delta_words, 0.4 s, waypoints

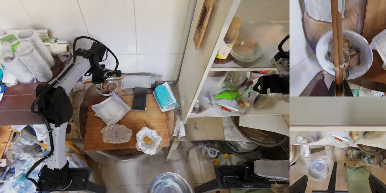R 470 533 385, -1 89 45, 100 1 0, 92. L -244 723 587, 1 96 26, 4 26 -96, 11. Camera 842, -1 84 55, 100 2 0

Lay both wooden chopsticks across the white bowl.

R right 0 L right 11 down 27 away 38 tipaway 2 ccw 2 tipleft 3 close 5
